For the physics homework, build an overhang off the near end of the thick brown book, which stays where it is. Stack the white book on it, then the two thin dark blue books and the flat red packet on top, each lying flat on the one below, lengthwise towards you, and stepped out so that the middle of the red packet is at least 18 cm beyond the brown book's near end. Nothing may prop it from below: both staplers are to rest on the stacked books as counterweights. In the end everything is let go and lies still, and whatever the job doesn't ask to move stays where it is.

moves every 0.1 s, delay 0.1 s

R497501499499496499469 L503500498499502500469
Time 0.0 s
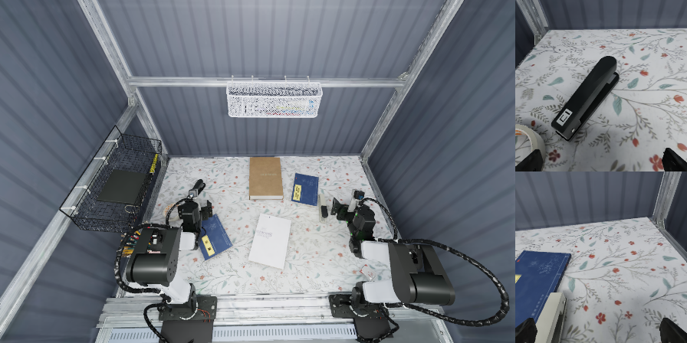C551 R594702373508531595599507489093 L428713376482543588598509516093

R495501499498492497469 L505500495497505501469
R487504497496485494483 L512500488495509502483
R482504496495480492500 L519498482494512503500
R475504495495476491500 L524497478494515503500
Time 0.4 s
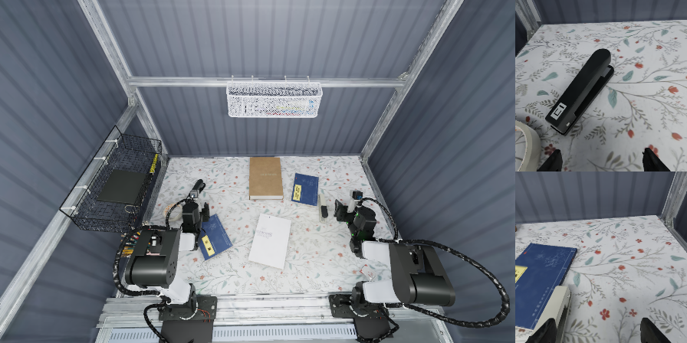C551 R592703372501533594600505497062 L429714374485546587599509512063

R472505495495474490500 L528499476493516503500
R470505495495473490500 L530502474492517503500
R469505494494473490500 L531504472491517504500
R469505493494472490500 L530505471490517504500
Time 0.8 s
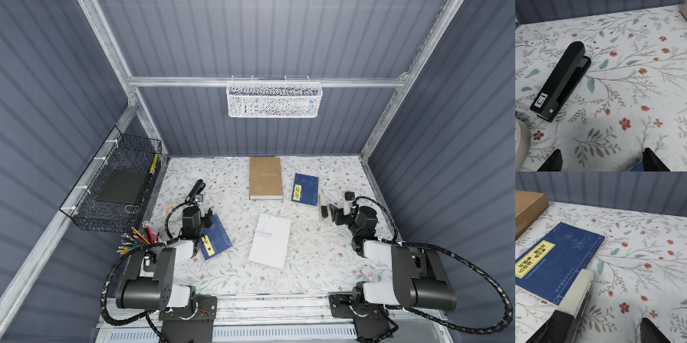C551 R584706370482539590598497520062 L437713367497551586599511497063

R469506493494472490500 L530506470490516504500
R468508491494472490500 L530507469490516504500
R468511489493472490500 L530509467489516504500
R468513488492472490500 L529509467489516504500
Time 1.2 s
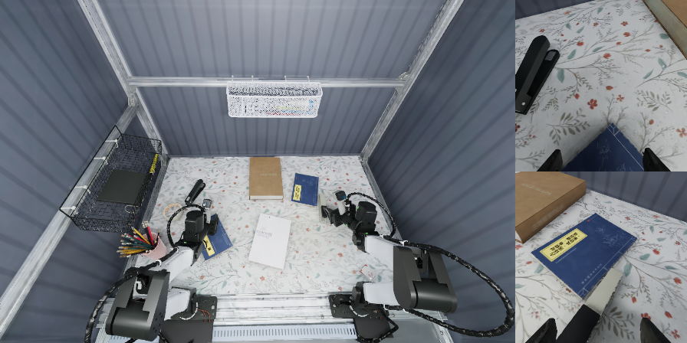C551 R577706370465546582589489544062 L446712359509557582597513480063

R466515487491472490500 L528509467489516504500
R466517485490472491500 L527509466489516504500
R466518484489472491500 L527510466489515504500
R467518483489472491500 L527509466489515504500
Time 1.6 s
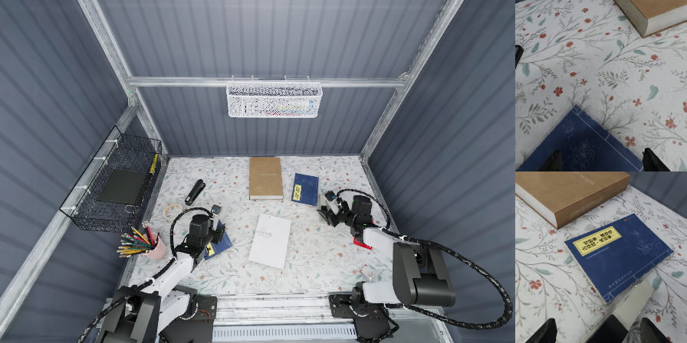C551 R568708368451554569574483565062 L455713350520563575592513464063

R468517482489472491500 L527508467490515504500
R469518480489472491500 L526506468490515504500
R470518479489472491500 L526503470491515504500
R470518478488472491500 L526501471491515503500
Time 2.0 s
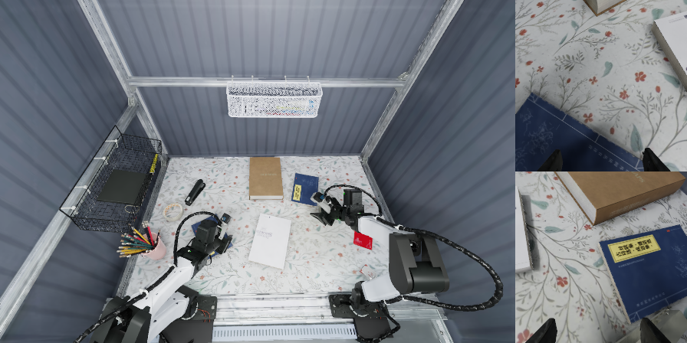C551 R559711367442563551553481583062 L464716340529572564585512448063

R470517477488472491500 L527497473493514503500
R471517476488473491500 L528494475494514502500
R473517475487473491500 L528494475494514502500
R474517474487473491500 L526495477493513502500
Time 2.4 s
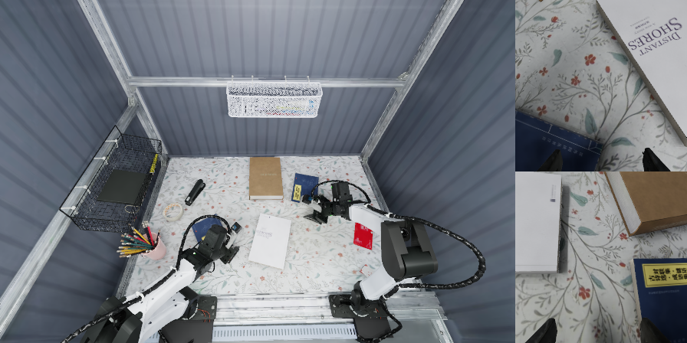C551 R550714365438572532527482594062 L473717330536578551574510433063

R476517474486473491500 L526496477493512501500
R479516474487475491500 L525498477492512501500
R483515474487477491500 L522500479493510501500
R489514474488481491500 L518499484494508501500
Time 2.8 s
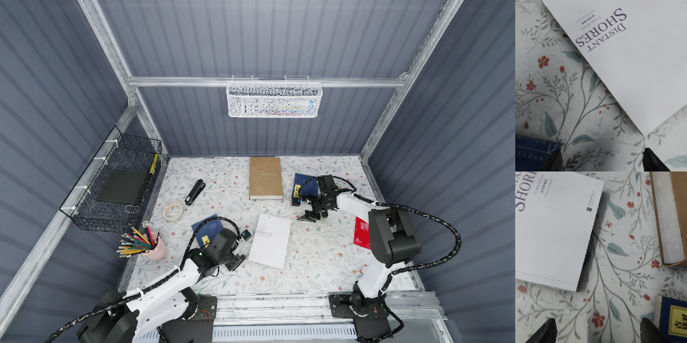C551 R541716364439578512501486599062 L481718322541582540563506422063

R493513476488484491500 L515498488495507500500
R496512476488486492500 L514498491496506500500
R498511478489488493500 L513498493497505500500
R499510478489490493500 L512497494497505500500
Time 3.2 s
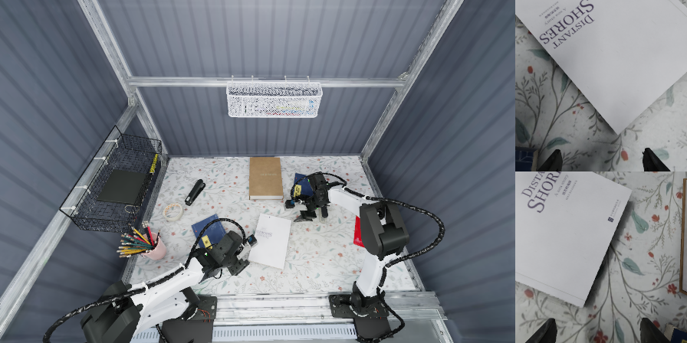C551 R536718363442582501485489598062 L484720318542585532556503417063

R501509479490492494500 L510495497498504499500
R501509481490493495500 L509496498498503498500
R502508481490493495500 L508499498499504499500
R502508482490493495500 L508501498499504499500
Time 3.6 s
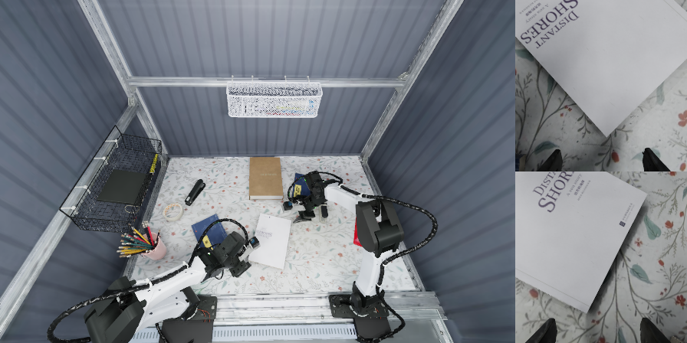C551 R535719362445583495478491597062 L486721316542586528554501416063

R502507482490494495500 L508500499499504499500
R502507482490495496500 L507497500500503498500
R503507482490497496500 L507496501501503498500
R504507482491498496500 L506495502502502498500
